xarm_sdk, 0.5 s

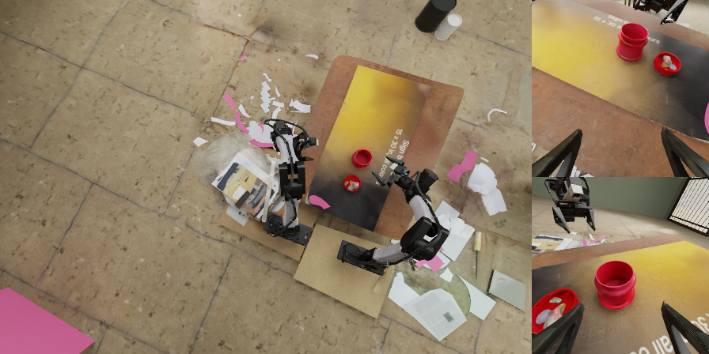R 427 -105 107, 41 87 -27, 91 -37 19, 91. L 397 226 79, 30 -81 -51, -94 -35 0, 91. Camera -25 300 1239, 19 7 -98, 35 -94 0
right.set_servo_cartesian([427.2, -104.6, 107.1, 144.6, -70.5, 101.7])
right.set_gripper_position(839)
left.set_servo_cartesian([396.7, 225.6, 78.8, 179.5, -59.4, -69.2])
left.set_gripper_position(842)

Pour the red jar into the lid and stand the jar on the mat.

right.set_servo_cartesian([423.8, -105.9, 107.5, 144.8, -70.5, 101.3])
right.set_gripper_position(850)
left.set_servo_cartesian([396.5, 225.5, 78.8, 179.4, -59.4, -69.1])
left.set_gripper_position(850)
